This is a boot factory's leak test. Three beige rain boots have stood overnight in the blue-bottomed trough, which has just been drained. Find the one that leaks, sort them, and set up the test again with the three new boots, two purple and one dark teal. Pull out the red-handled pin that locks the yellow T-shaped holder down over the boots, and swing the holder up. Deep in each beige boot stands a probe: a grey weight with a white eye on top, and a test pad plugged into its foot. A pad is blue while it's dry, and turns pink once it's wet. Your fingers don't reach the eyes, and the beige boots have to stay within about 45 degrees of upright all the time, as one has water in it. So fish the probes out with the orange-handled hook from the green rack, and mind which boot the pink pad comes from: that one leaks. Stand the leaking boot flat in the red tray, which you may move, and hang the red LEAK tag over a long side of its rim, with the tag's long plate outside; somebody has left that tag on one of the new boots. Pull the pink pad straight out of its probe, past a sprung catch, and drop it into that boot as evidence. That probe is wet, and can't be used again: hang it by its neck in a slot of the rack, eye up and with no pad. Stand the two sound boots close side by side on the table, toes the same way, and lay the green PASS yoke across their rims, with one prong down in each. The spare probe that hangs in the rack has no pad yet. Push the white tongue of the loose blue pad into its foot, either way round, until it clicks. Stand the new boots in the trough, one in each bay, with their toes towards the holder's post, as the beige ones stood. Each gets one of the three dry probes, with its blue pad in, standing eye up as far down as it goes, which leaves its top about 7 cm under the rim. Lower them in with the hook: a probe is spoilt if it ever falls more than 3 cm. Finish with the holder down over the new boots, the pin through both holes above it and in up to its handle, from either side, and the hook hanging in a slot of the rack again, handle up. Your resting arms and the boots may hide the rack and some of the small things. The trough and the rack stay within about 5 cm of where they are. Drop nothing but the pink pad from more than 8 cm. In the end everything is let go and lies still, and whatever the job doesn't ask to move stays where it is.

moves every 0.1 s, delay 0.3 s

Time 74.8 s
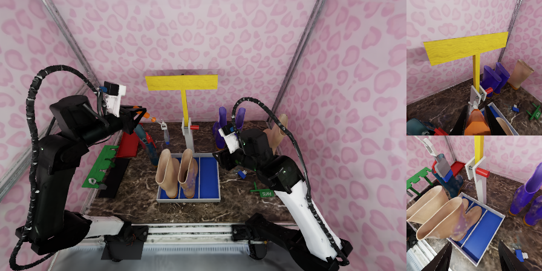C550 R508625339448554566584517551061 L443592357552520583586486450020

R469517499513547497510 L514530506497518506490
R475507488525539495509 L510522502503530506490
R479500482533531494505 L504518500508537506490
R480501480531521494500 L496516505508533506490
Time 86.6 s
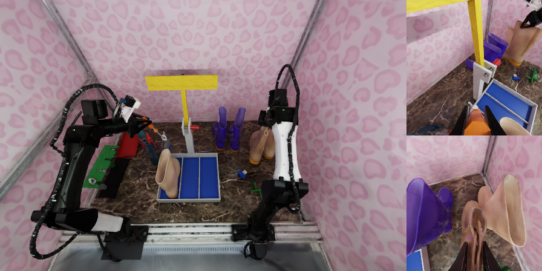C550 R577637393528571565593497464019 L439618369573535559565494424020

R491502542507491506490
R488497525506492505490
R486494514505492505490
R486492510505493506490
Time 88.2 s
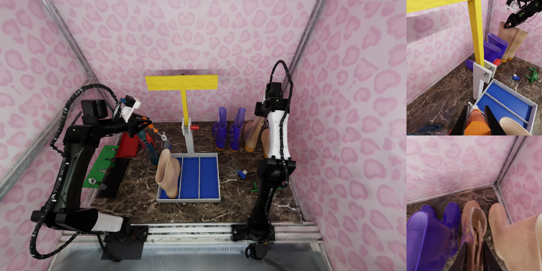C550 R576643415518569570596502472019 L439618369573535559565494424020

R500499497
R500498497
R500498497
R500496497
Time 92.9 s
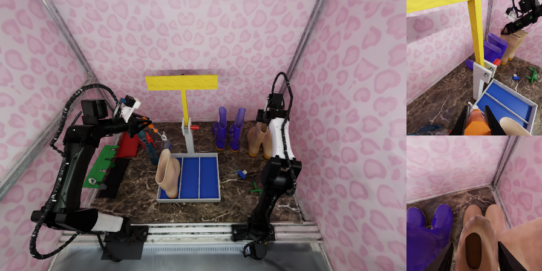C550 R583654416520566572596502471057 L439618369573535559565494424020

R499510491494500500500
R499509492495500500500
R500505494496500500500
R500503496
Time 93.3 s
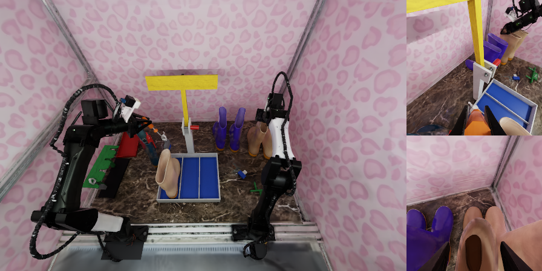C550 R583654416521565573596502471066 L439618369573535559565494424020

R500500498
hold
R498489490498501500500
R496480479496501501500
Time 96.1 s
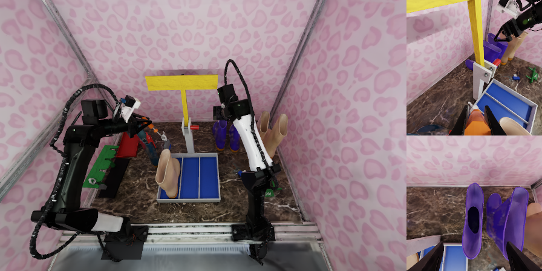C550 R523634402503568573600501495082 L439618369573535559565494424020

hold
R498509516502499501500
R495516533505499502500
R495532546504499501500
R493542553503498501500
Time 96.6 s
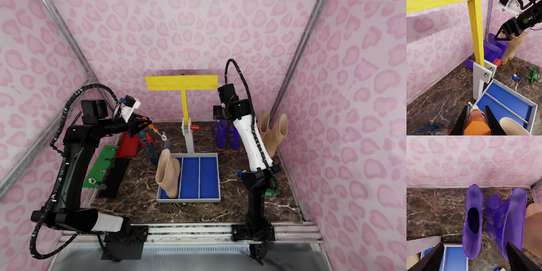C550 R523633402503567574600501495082 L439618369573535559565494424020

R492545549501497500493
R493542542500496500493
R494535534500496500486
R495530529500497501490
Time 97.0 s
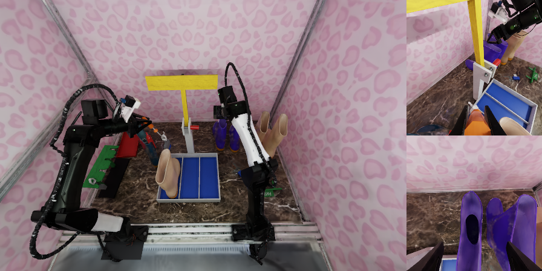C550 R524643412505567574600501492081 L439618369573535559565494424020

R495521520501497501495
R494512513501497501500
R493504508502497501500
R493502506502497501500
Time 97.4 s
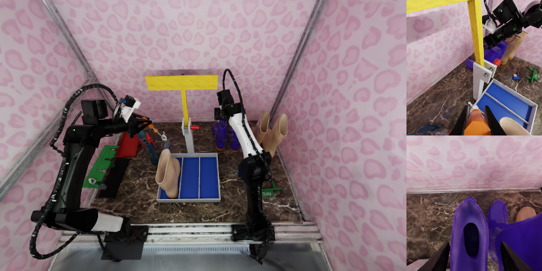C550 R525655422506569572600500492066 L439618369573535559565494424020

R494502506502497501500
R494503505501497501500
R495504503
R496504502
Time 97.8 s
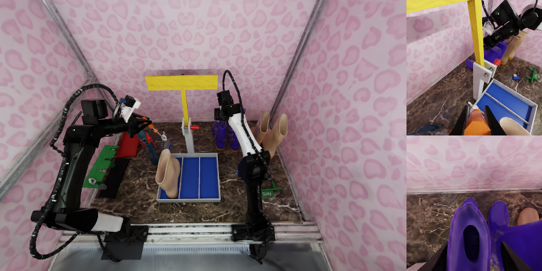C550 R524656423506568573600500492066 L439618369573535559565494424020

R497505501
R499504501
R500503500
R500502500
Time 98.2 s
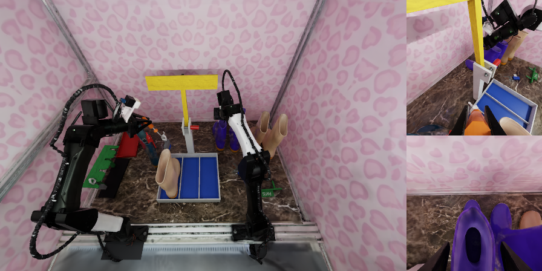C550 R523656424503568574600501494066 L439618369573535559565494424020

hold
hold
hold
hold
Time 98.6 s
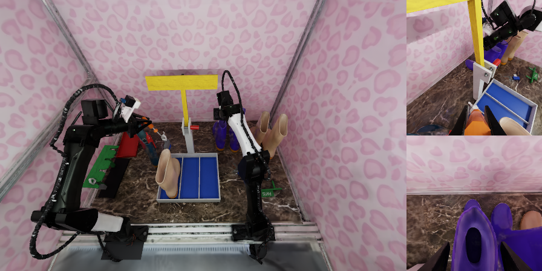C550 R523657424503568573600501495066 L439618369573535559565494424020

R501499499500500500460
R501499499500500500460
R501499499500500500460
R500499499500500500471
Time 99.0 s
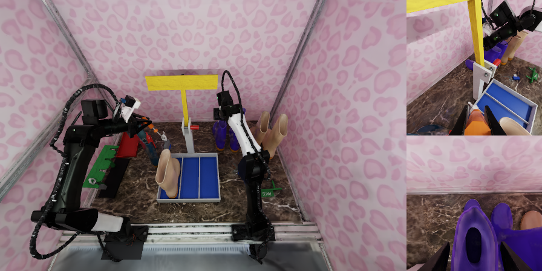C550 R523657424503568573600501495066 L439618369573535559565494424020

R500500499500500499482
R500499499500500500482
R501500499500500500482
hold
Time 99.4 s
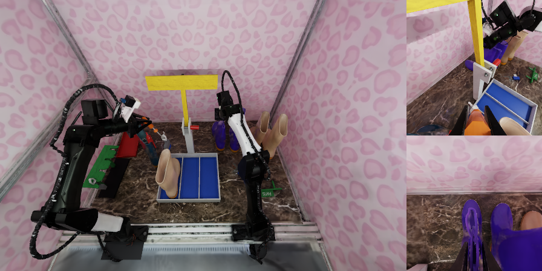C550 R523657424503568573600501495019 L439618369573535559565494424020

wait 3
R499492497499500501490
R498485496499499502490
R504472494502499505490
R509460492506499508490
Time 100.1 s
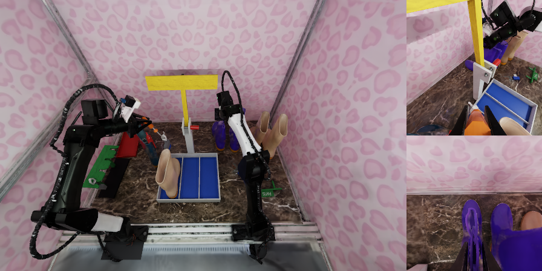C550 R523657424503568573600501495019 L439618369573535559565494424020

R517449487509500510490
R522439482511500511490
R522434480512501510490
R520429483515502509490
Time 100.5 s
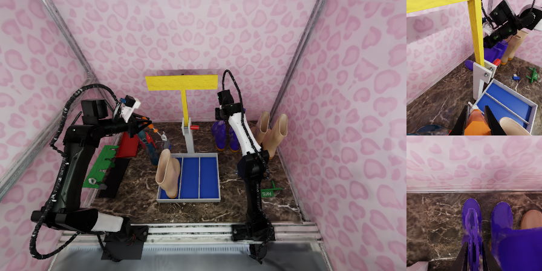C550 R524657424501570572600503496018 L439618369573535559565494424020

R511432491516502507490
R504438496517501507490
R499442500517500506490
R497442501518500506490
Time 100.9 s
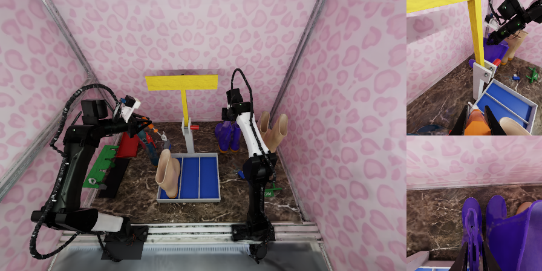C550 R532654419500573569600507493018 L439618369573535559565494424020

R497442502518500506490
R498442502518501506490
R498444502518501506490
R499450504516501505490
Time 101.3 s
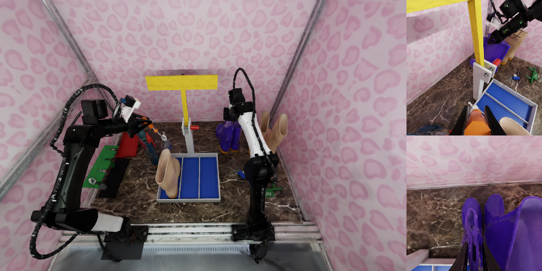C550 R533654418499573568599507493018 L439618369573535559565494424020

R498463507513500504490
R498480510509500502490
R498495500503504501490
R498503487498509499490
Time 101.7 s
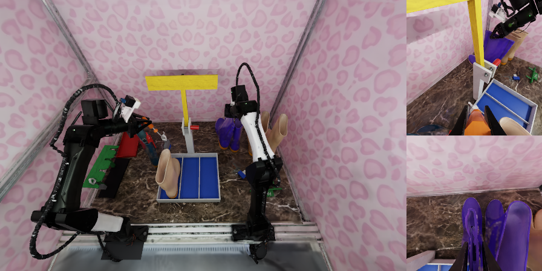C550 R534642416497566575599512493018 L439618369573535559565494424020

R493503467496512499490
R488499452495515498490
R485495440495514498490
R486494436496514498490
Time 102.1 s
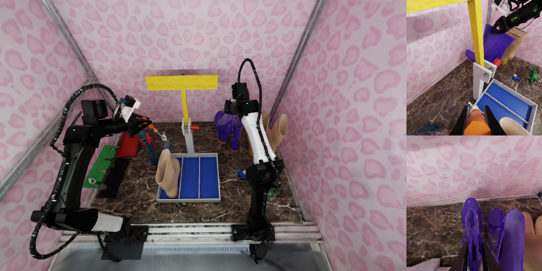C550 R533636416499561580598515491018 L439618369573535559565494424020

R490502434494514497490
R496511434492513496490
R501517435490512494490
R503521434489511492490
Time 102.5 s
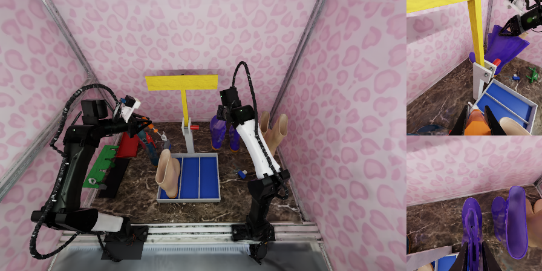C550 R524630398503560580597517484018 L439618369573535559565494424020

R499520437490510492490
R494518440491508491490
R483520450492505492490
R475522459494503491490
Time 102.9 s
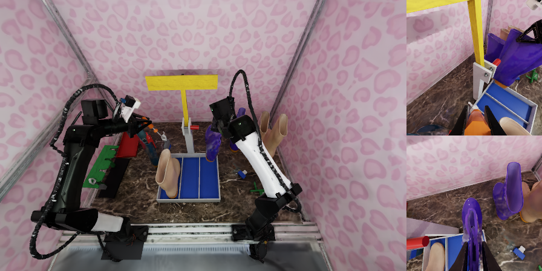C550 R517628376504563578596519479018 L439618369573535559565494424020

R466524469495501490490
R461525475496500489490
R459526482497500488490
R458529485497499487490
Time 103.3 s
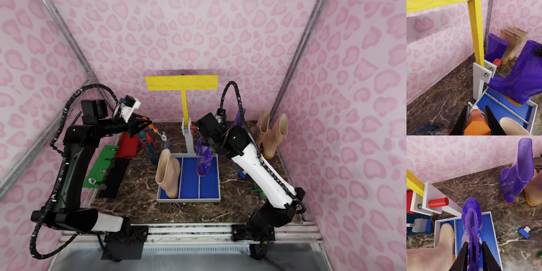C550 R505628359498566575596522484018 L439618369573535559565494424020

R458530486496496490490
R458530488495495493490
R464529491493495495490
R468528494492495497490
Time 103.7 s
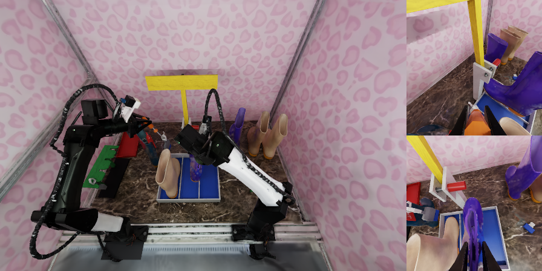C550 R495629352500564577598517486019 L439618369573535559565494424020

R471529494492495497490
R472529494492495498490
R472529494492495497490
R472529494492495497490
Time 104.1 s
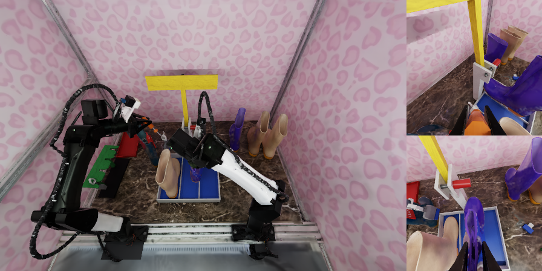C550 R492629351502562578598514486019 L439618369573535559565494424020

R473528495492495497490
R477525497493496498490
R493513502497500498490
R520497507504505494490
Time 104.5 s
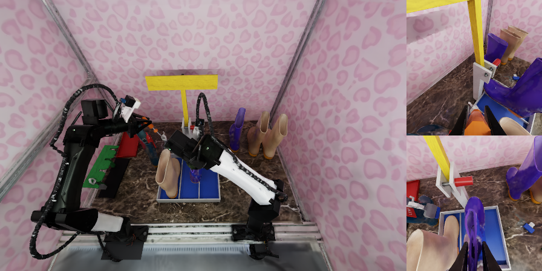C550 R488631349500565576598513489019 L439618369573535559565494424020

R534487509507506491490
R532487508507506491490
R530487506507505492490
R526489504506504492490
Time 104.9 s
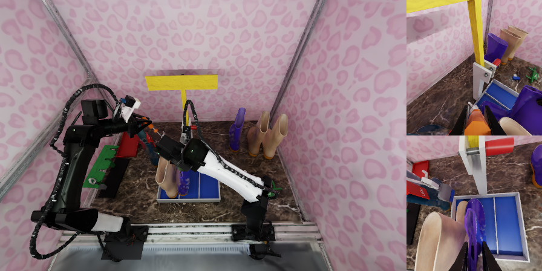C550 R476641347491572568598518494018 L439618369573535559565494424020

R519492503505503493490
R511496503504502494490
R504500503503501496490
R500501503
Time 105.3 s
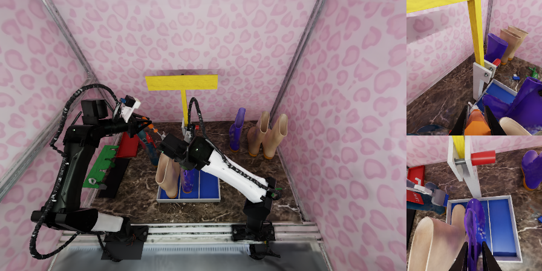C550 R482637348495570571598516491018 L439618369573535559565494424020

R497501502
R497502501
R497502501
R497502501
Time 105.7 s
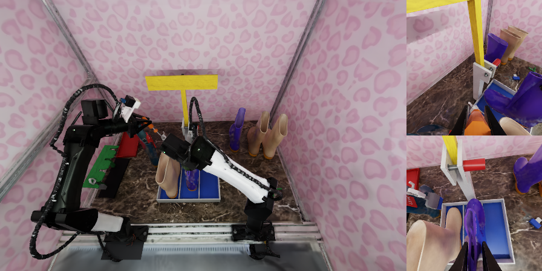C550 R484636349499568573599512490018 L439618369573535559565494424020

R497500501
R498499501
hold
hold
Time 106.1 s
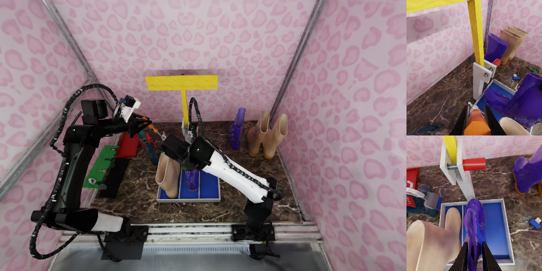C550 R484637349500568573599511490018 L439618369573535559565494424020

hold
hold
hold
R495503497499499498490
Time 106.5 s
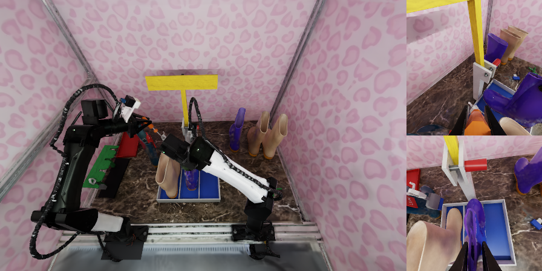C550 R484637349499568573599512491018 L439618369573535559565494424020

R490506494499498497490
R487508492499497496490
R485511491499497495490
R488510494499498495490
R494507497499499496490
R498503500
hold
